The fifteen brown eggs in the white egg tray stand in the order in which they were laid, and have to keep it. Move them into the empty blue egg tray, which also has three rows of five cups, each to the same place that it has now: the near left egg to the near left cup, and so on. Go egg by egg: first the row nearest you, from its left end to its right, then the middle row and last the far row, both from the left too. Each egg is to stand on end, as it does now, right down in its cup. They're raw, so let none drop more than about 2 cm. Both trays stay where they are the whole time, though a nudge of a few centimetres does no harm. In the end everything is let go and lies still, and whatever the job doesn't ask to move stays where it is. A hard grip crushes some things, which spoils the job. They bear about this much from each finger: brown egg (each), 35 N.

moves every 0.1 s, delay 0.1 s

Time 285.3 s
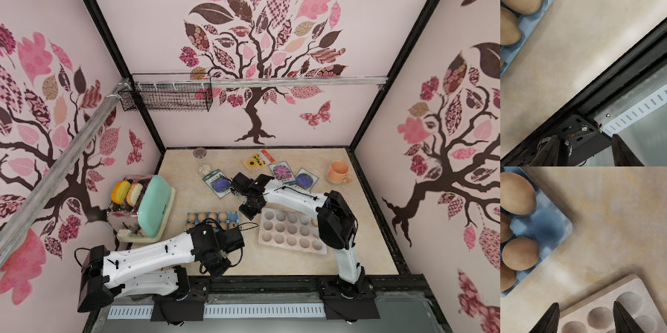C550 R501697350489598516566495575049 L470692294499600499571500429050

R541490498501494503500
R540490498502494503500
R541491497502495503500
R541492497503495504500
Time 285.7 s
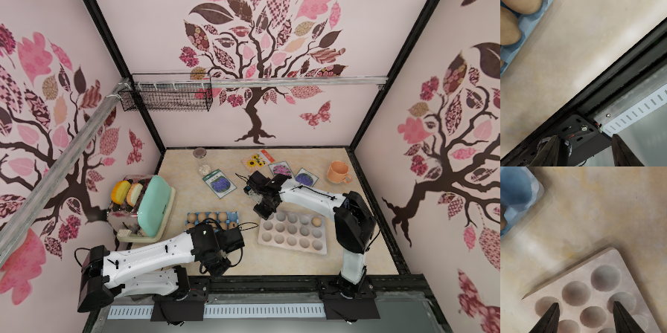C550 R515696350490598515564495577049 L470692294499600499571500429050

R541493497503496504500
R541494497503496504500
R540494497504497504500
R540495496504497505500
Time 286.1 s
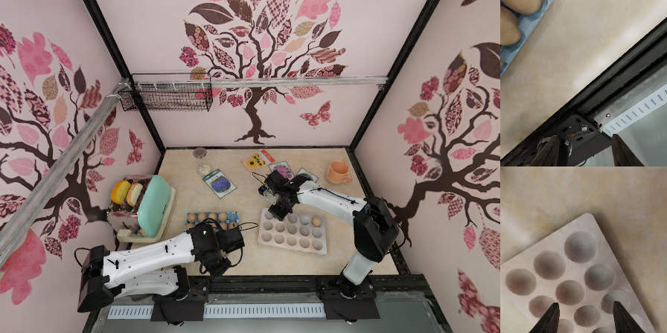C550 R530696349490598516564494577049 L470692294499600499571500429050

R541495496505498505500
R540496496505499505500
R540496497506499505500
R539498496506500504500
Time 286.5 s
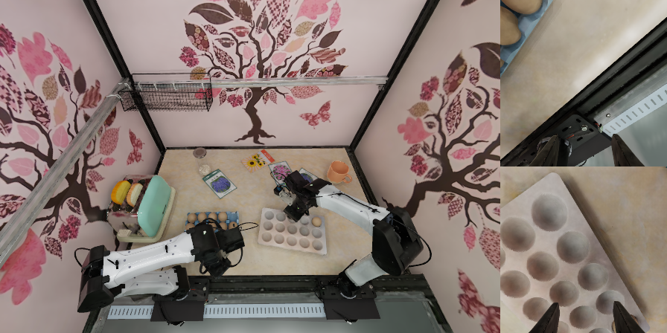C550 R545696348489598519566493574049 L470692294499600499571500429050

R539498496506502504500
R538499496506504504500
R524498497505502503500
R521499497504503503500
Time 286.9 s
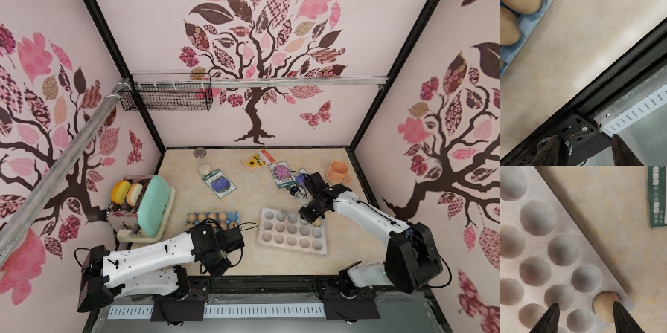C550 R559696347489597524572491569049 L470692294499600499571500429050

R519499497503505503500
R521501495502506503500
R517500496502505502500
R511503496501503502500
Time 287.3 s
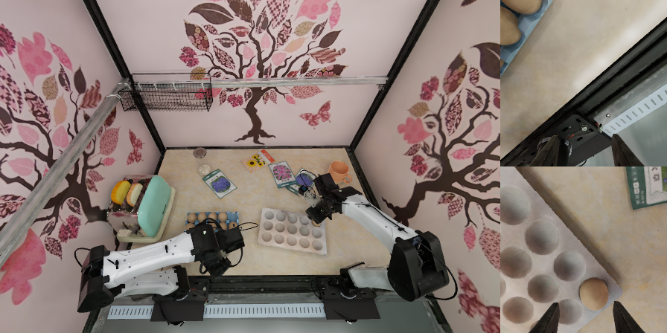C550 R567696347491596526577490563049 L470692294499600499571500429050

R508506495499502502500
R508508495498502501500
R507508496498501501500
R505509495497501501500
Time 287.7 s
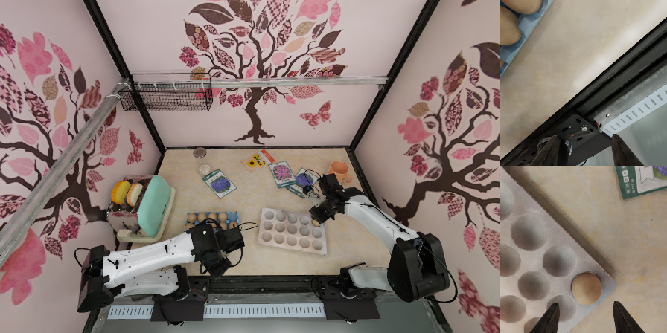C550 R570697347492596526580491559049 L470692294499600499571500429050

R506510495497501501500
R506511495497501501500
R505510494497501501500
R502508495
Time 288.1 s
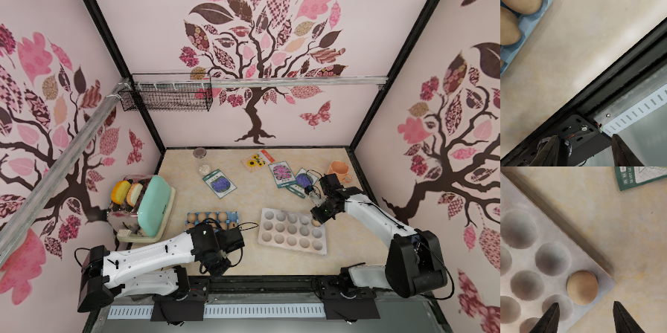C550 R572699347494597523582492557049 L470692294499600499571500429050

R500505495
R500504495
R500503495
R500503495
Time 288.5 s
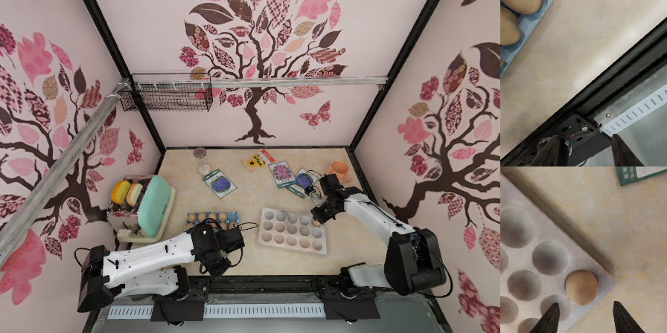C550 R573700347494597522582492557049 L470692294499600499571500429050

R499502496
R499500498
R499498500
R499497501
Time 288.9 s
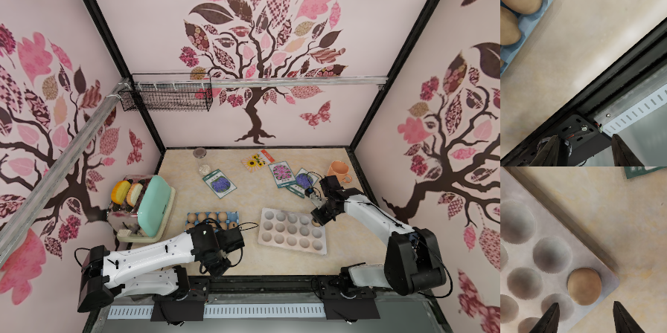C550 R573701346493598520582494558049 L470692294499600499571500429050

R499498501
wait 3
R500507500497500499500
R501512500494500499500
R501515499493500499500
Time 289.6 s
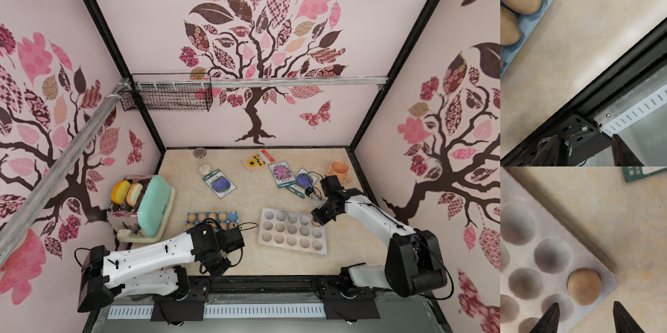C550 R572701346493598520581494558049 L470692294499600499571500429050

R501515500492500499500
R500512501494500499500
R500510503495500499500
R500509504495500499500
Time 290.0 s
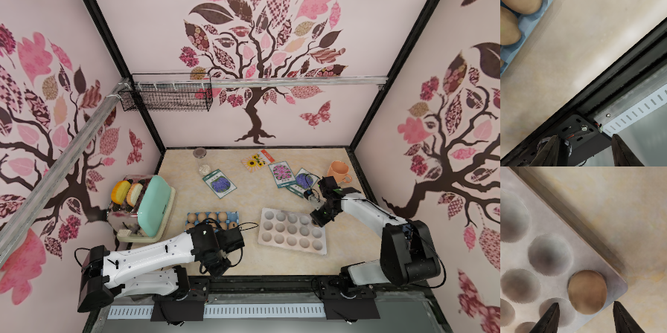C550 R573706345494599513581497558049 L470692294499600499571500429050

R499508505496500499500
R499506505497500499500
R499503506
R499502505498500499500
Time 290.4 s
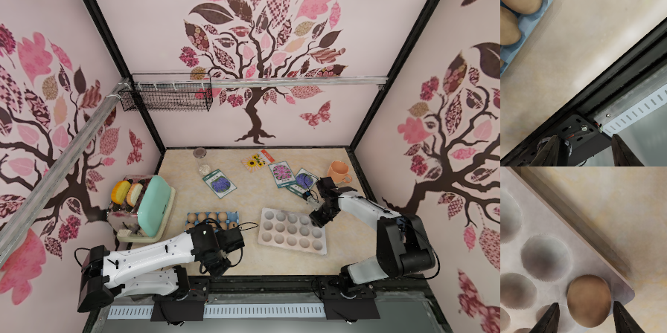C550 R573709344494599509581499558049 L470692294499600499571500429050

R500501505
R500501505
R500500504
R500500504
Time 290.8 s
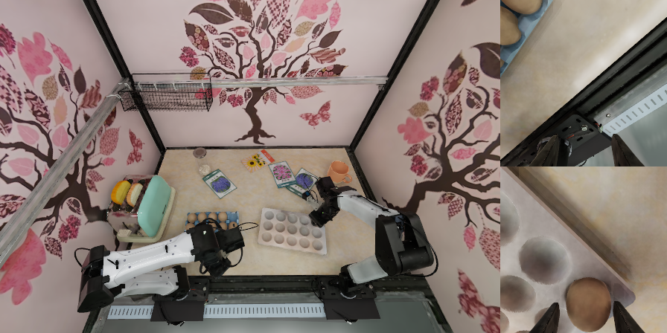C550 R573709345495599509581499558049 L470692294499600499571500429050

R500499504
R500499504
R500500502
hold
hold
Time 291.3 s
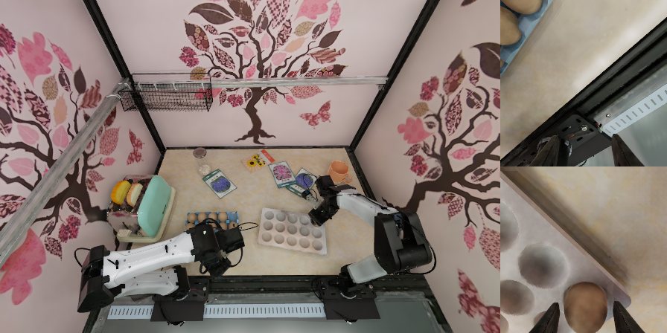C550 R572709346495599509581499558049 L470692294499600499571500429050

hold
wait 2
R501500499500500500495
R501501499499500500495
R501500499500500500492
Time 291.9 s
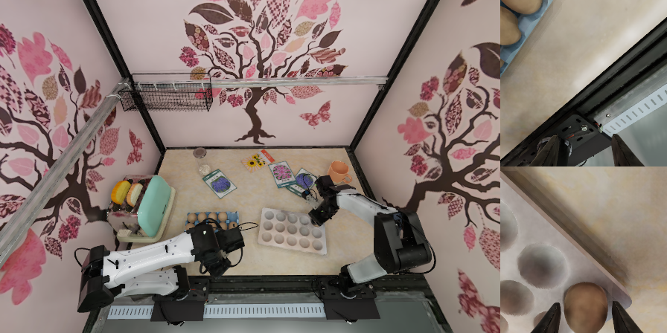C550 R572709346495599509581499558045 L470692294499600499571500429050

R501500499500500500492
R501500499500500500492
R501500499500500500494
hold
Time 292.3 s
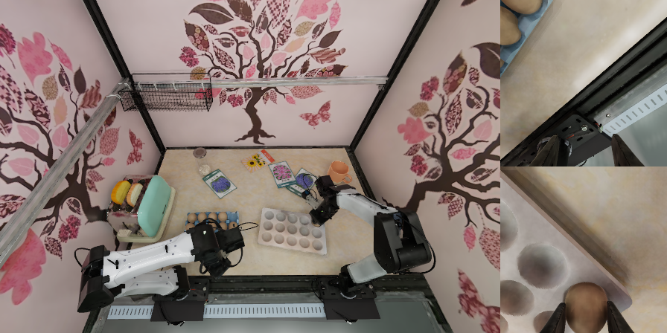C550 R572709346495600508581500558037 L470692294499600499571500429050

hold
R500493499503500500500
R500487499506500501506
R500474498513500502500
R500464497518500504500
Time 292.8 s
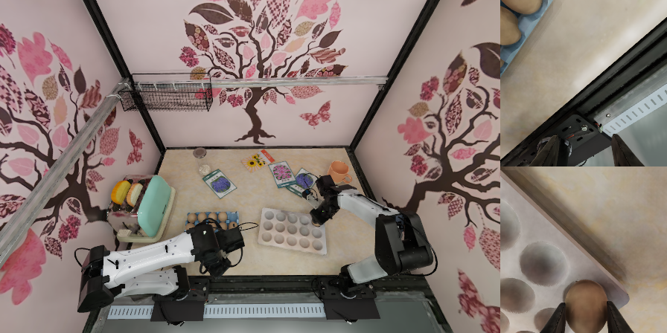C550 R573707346494599512581498558037 L470692294499600499571500429050

R495461497519498504500
R489462498518495504500
R476473500511492503500
R466482499504488502500
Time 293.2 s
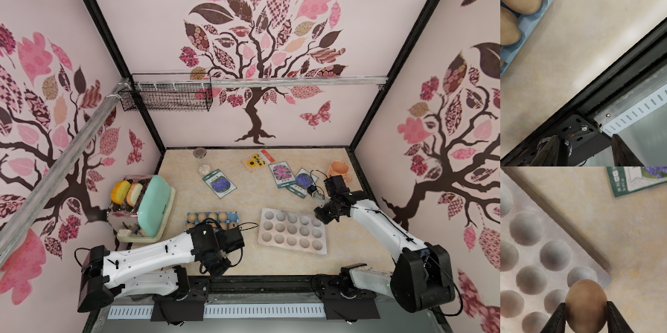C550 R571694346490595531580490559037 L470692294499600499571500429050

R458490502498489501500
R456491507496492501500
R455494508494496500500
R455496506492498499500
